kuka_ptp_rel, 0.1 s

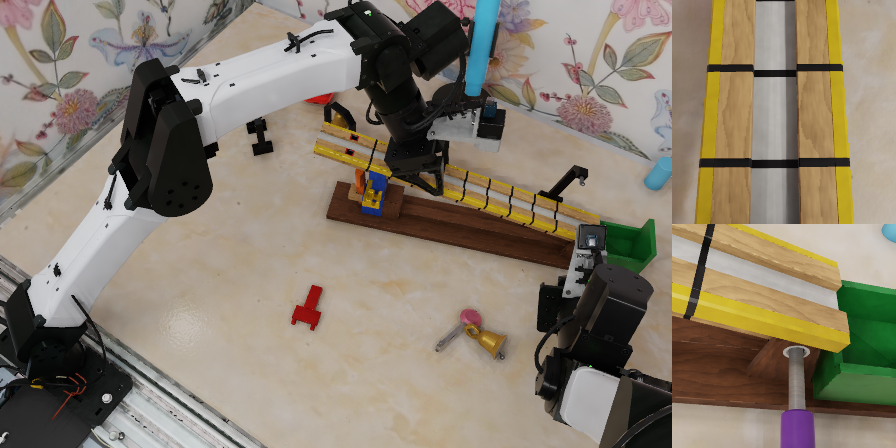R joints 10 106 42 33 1 -16, 457 -228 53, 85 13 -51, 29 -92 25, 13. L joints -27 140 138 -67 21 41, 469 3 117, 14 -47 -87, -95 -31 1, 50. Camera -7 -140 714, 46 30 -83, 54 -84 -1

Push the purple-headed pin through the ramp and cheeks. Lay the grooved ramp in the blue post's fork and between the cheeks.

R: PTP_REL {A1 0.06, A2 0.44, A3 0.39, A4 0.03, A5 0.05, A6 0.03}
R: GRIP(0.0)
L: PTP_REL {A1 -0.01, A2 -0.01, A3 0.00, A4 0.02, A5 -0.05, A6 0.00}
L: GRIP(9.1)
